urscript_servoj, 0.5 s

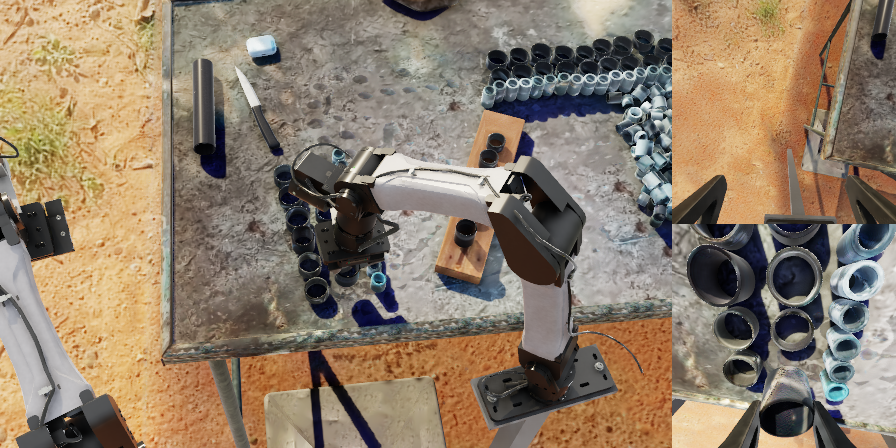R joints 43 103 77 -59 0 45, 250 -70 71, 5 7 -100, -3 -100 -7, 39. L joints 13 78 98 -83 6 10, 281 362 295, 46 1 -89, 3 -100 0, 92. Camera -361 130 1255, 50 -15 -86, -28 -96 0
servoj([0.7495, 1.8004, 1.3476, -1.0263, 0.0011, 0.7830]) # right
rq_move(148) # right
servoj([0.2294, 1.3539, 1.7169, -1.4528, 0.1041, 0.1785]) # left
rq_move(0) # left

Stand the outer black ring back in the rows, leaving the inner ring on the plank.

servoj([0.7482, 1.8693, 1.3411, -1.0141, 0.0059, 0.7808]) # right
rq_move(163) # right
